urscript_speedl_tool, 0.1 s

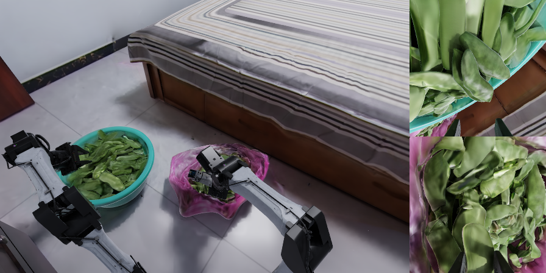R 53 724 393, 2 94 35, 31 -34 89, 29. L -451 648 473, 33 73 60, -35 -50 79, 34. Camera 890, 0 75 67, 100 0 0

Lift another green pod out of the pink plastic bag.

speedl(in_tool([0.000, 0.000, 0.000, 0.02, 0.04, 0.01]), a=5) # right
rq_move(184) # right
speedl(in_tool([0.000, 0.000, 0.000, 0.00, 0.00, 0.00]), a=5) # left
rq_move(162) # left
